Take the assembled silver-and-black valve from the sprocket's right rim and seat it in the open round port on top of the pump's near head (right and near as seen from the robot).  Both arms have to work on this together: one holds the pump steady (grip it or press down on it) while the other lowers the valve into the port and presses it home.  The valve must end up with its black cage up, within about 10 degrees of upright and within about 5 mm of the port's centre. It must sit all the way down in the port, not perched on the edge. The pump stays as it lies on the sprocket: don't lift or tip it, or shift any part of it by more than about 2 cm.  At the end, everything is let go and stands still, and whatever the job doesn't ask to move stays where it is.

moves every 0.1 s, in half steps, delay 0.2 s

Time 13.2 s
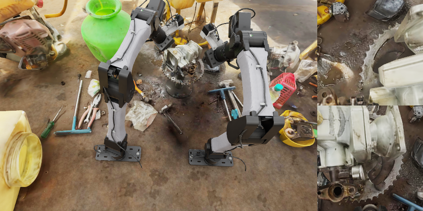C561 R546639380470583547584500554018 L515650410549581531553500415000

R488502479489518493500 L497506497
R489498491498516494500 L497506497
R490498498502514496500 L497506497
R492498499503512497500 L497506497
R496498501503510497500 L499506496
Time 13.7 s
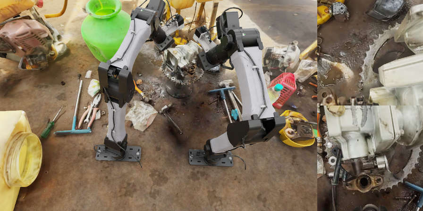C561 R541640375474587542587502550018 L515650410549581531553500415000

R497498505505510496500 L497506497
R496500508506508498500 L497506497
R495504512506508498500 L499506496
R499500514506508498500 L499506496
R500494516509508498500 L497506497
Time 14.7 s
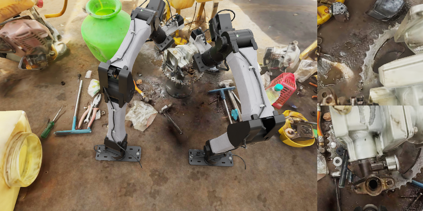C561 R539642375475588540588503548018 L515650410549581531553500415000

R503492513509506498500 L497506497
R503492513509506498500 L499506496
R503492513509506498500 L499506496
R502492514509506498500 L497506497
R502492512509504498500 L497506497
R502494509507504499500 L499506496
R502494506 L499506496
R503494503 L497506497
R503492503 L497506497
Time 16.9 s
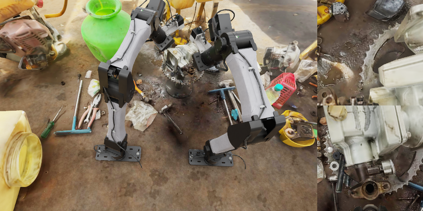C561 R539643376477587543589501546018 L515650410550581532553500415000

R492522515
R492522515
R492520515
R496508514
R497504513503502500500
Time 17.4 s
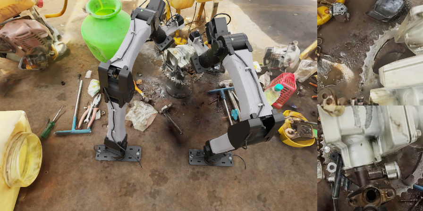C561 R538647377477588542588501547018 L515650410550581532553500415000

R498506510
R498510510
R496512508
R496510508
R498510507
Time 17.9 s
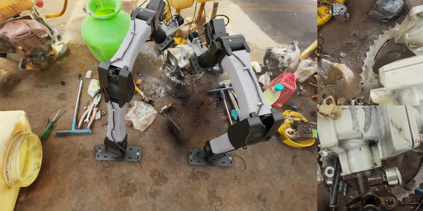C561 R538648379476587543589501546018 L515650410550581532553500415000

R497510505
R497512505
R497512505
R498510504
R498510504
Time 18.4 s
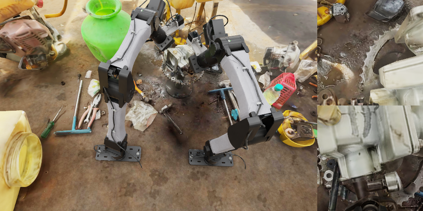C561 R537649380476587544589501546018 L515650410550581532553501415000

R498510504
R498510504
R498510504
R498510504
R500510503
R500510503
R500510503
R500508503
R500510503
R500508503
R500508503497500500514
R500508503497500500509
R500510503
R501508502
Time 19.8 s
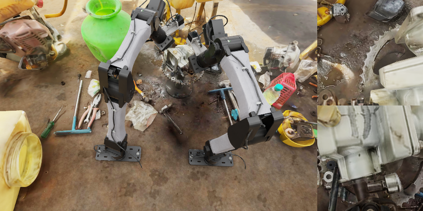C561 R537649380476587544589501546029 L515650410550581532553501415000

R501508502
R501508502
R501508502
R501498502
R502488499
R502478499
R502470499
R502464499
R502466496
R504476492499500498495
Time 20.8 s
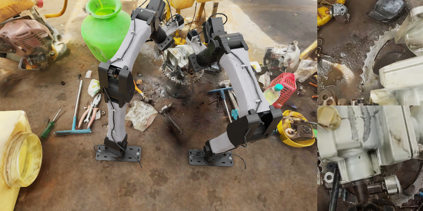C561 R537646381476587544589501546027 L515650410550581532553501415000

R502486490496500498495
R502490490497500500492
R502488493499500498492
R502488493499500498492
R502488493500500500493
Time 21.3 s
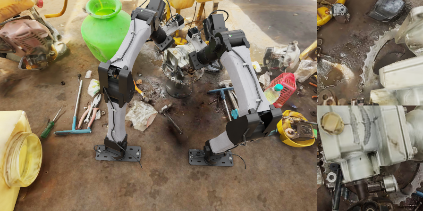C561 R537645381477587543589501546015 L515650410550581532553501415000

R503486495500500500494
R503486495500500500495
R503486495500500500495
R503486495500500500495
R503486495
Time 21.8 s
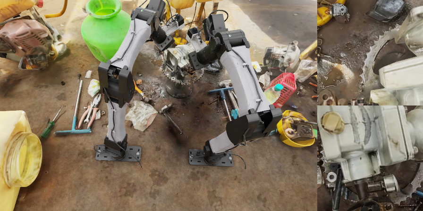C561 R537645380477587543589501546001 L515650410550581532553501415000

R502490496
R502494496
hold
R502508499499500498506
R501516502
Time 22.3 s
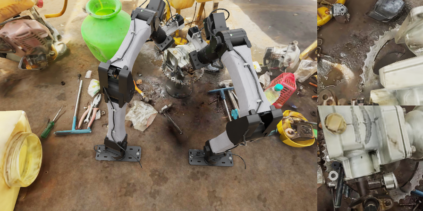C561 R537644380477587543589501546000 L515650410550581532553501415000

R501516502
R500522500
R500522503
R501518504
R500512506507500502500
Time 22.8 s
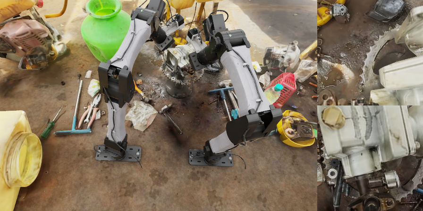C561 R537647379477589541589501546000 L515650410550581532553501415000

R500510506508500501500
R501508502507500502500
R502510499
R502514499
R503514497
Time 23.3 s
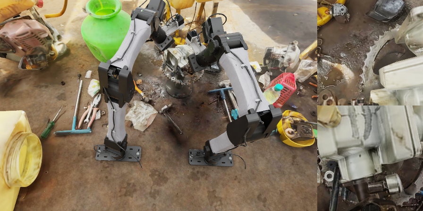C561 R537648380477588542589501546000 L515650410550581532553501415000

R503514497
R505514496
R503514495
R503514495
R503514495
R505514496
R505514496
R503514495
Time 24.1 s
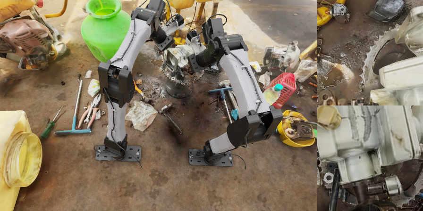C561 R537649380476587544589500546000 L515650410550581532553501415000

R502514496
R502514496
R503514495
R503514495
R503504495499502498500 L500494500
R502494496500502500500 L500486500
R503480497504504502500 L500482500
R502468496505506503500 L500478500
R503454495508506504500 L504480507
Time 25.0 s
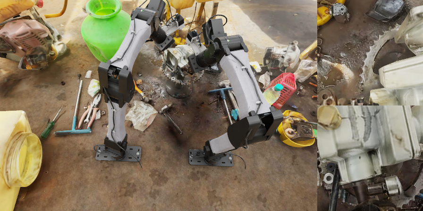C561 R537648380476586545589501546000 L514650408549582530553499415000

R503442495511508504500 L506484513
R505438491512508505500 L509484516507500496500
R507440486512508505500 L508482519507500496500
R509446477512506505500 L507484518507500496500
R514448470512506505500 L509484516509500495500
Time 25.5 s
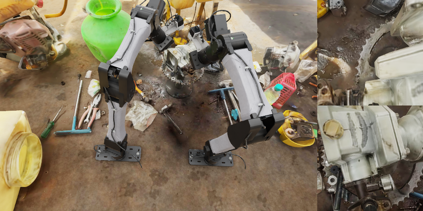C561 R537641380476584549591501542000 L514650408548583528553498416000

R518452462515506506500 L509484516509500495500
R520458462515506506500 L509484516509500495500
R517470465512506505500 L509484516509500495500
R517486470508506504500 L509484516509500495500
R513496481504504502500 L509484516509500495500
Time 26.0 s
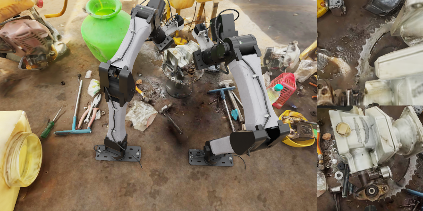C561 R539635375475580555591500541000 L514650408548583528553498416000

R511496491 L507484515509500495500
R507494496 L507484515509500495500
R506494495 L507484515509500495500
R505494496 L507484515509500495500
R505494496 L507484515509500495500
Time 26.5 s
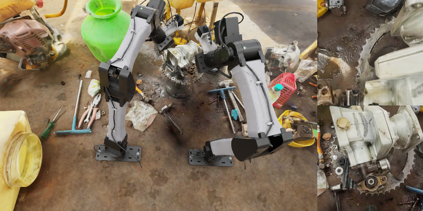C561 R540635373475579556592500540000 L514650408548583529554498416000

R505494496 L507486515507500496500
R505494496 L505486512506500498500
R505494496 L504478507505500496500
R505492496 L501470502505500496500
R503492497 L499460496503498495500
R502494499 L498456488502498493500
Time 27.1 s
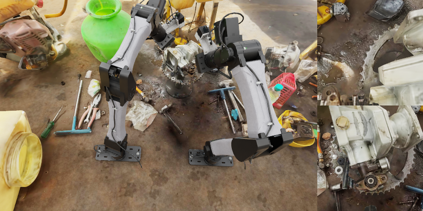C561 R540635373476579556592500540000 L515647410549581532554501416000

L495456481496498493500
L493458477495498494500
L492460472494498492500
L491468471491500492500
L492480472489500493500
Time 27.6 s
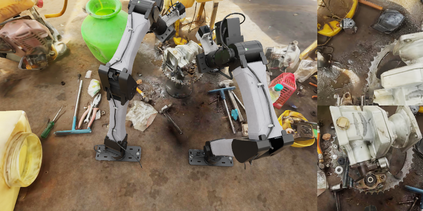C561 R540634372476579556592500540000 L515635410552576539555504417000

L494480474491500492500
L495486473489502493500
L495486475491502492500
L496482477494502492500
L496486477492502494500
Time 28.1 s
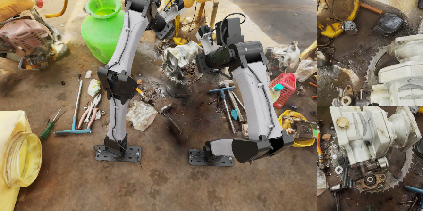C561 R541634372476579557592500539000 L514631409553575539557503418000

L498482476494502492500
L498480476494502492500
L498492479492502494500
L499494480493502495500
L499498483492504496500
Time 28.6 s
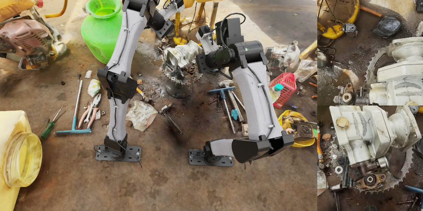C561 R541634372476579557592500539000 L513628408554574540557503418000

L499498483493504495500
L500498484493504495500
L499504483492504496500
L500502482493504495500
L500502482493504495500
